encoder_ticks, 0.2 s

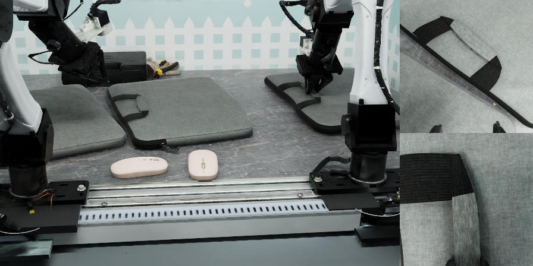R joints -3 106 67 -26 -3 -7, 425 -316 45, 42 3 -91, 8 -100 0, 15. L joints -10 60 42 -35 20 25, 267 207 142, 50 -42 -75, -64 -77 0, 39. Camera -865 74 502, 91 -7 -40, -8 -100 0
2017,3257,2813,1751,2010,1970,15,1939,2732,2527,1647,2271,2329,39

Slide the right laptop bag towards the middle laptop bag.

2058,3235,2787,1738,2071,2119,0,1939,2732,2527,1647,2271,2329,40
